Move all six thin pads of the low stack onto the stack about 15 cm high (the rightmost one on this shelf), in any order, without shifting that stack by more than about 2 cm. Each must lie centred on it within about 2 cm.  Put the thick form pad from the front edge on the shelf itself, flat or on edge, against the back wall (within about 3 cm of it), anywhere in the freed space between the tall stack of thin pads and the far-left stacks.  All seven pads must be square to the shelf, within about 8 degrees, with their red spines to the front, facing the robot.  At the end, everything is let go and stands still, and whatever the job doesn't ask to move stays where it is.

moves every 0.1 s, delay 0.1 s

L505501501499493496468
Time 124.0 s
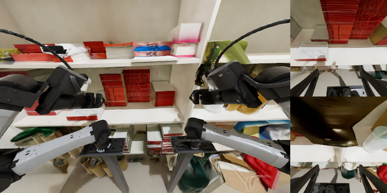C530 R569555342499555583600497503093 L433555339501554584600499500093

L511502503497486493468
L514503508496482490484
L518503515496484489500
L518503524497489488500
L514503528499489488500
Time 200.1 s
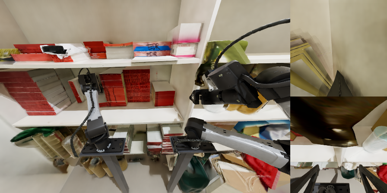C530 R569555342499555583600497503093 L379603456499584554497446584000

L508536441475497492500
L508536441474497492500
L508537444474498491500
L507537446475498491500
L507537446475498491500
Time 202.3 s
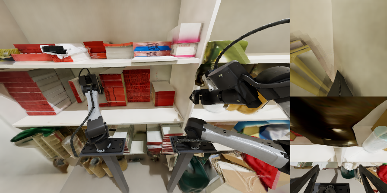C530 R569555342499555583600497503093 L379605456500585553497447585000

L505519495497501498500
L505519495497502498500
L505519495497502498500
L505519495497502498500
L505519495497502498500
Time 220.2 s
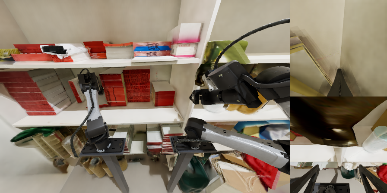C530 R569555342499555583600497503093 L380607453500586551494449586000

L525507506501503493500
L525507506501503493500
L525507505500503493500
L525507505500504493500
L525507505500504493500
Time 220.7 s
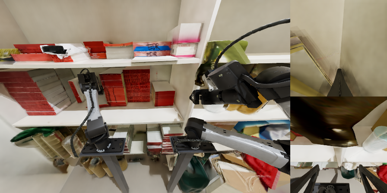C530 R569555342499555583600497503093 L380607453500586552494449586000

L525507505500503493500
L525507505500503493500
L525507505500504493500
L525507505500504493500
L525507505500503493500
L525507505500504493500
L525507505500504493500
L500500500500500500500
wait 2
L504500502
L505500502
L505500502
L504500502
L504500501
L504500501
L508510490495501497500
L512520479491501496500
L516529469486501494500
L517532467485501493500
L522539457480501491500
L529546445475502489500
L529546446475502488500
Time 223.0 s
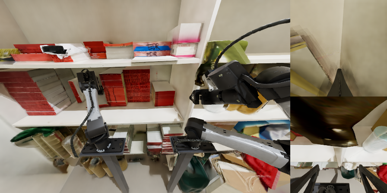C530 R569555342499555583600497503093 L380606452499585553495447584000

L528545448474502488500
L527545449474501488500
L527546450474501488500
L527546450474501488500
L527546449474501488500
L527546449474501488500
L527546450474501488500
L526545450474501488500
L527546450474501488500
L527546449474501488500
L527546449474501488500
L527546450474501488500
L500500500500500500500
L500500500
L501502499
L501502498
L501502498
L501502498
L501502498
L501502498
L501502498
L501510490494499498500
L502519482490499497500
L506528471485499495500
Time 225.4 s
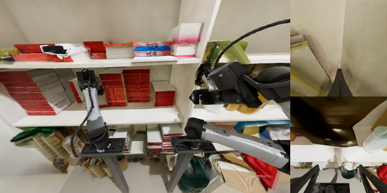C530 R569555342499555583600497503093 L380606452499585553495447585000

L510537460480498493500
L513545450475498491500
L521551439469499488500
L521550439469499488500
L521550440470499488500
L520549443471499489500
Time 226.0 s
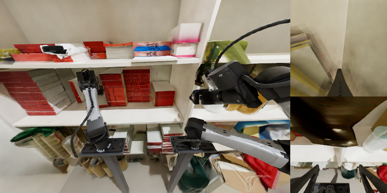C530 R569555342499555583600497503093 L381606451500586551495449586000

L519549444472499489500
L519549444472499489500
L519549445472499489500
L519549445472499489500
L519549445472499489500
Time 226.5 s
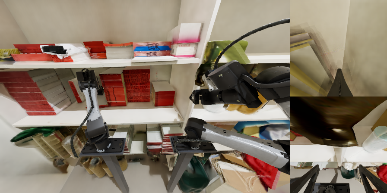C530 R569555342499555583600497503093 L381606450500586551495449586000

L519549445473499489500
L518549446473499489500
L519549446473499489500
L518549446473499489500
L518549446473499489500
L500500500500500500500
hold
L500502498
L500502498
L500502498
L500502498
L500502498
L500502498
L500502498
L501508491494500499500
L501514484488500498500
L503519476483500497500
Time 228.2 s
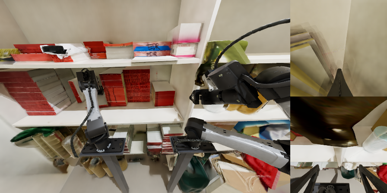C530 R569555342499555583600497503093 L381606450501587549494451587000

L506525467478500496500
L510528460476501494500
L514531452472502493500
L521533445471502491500
L527535439469503489500
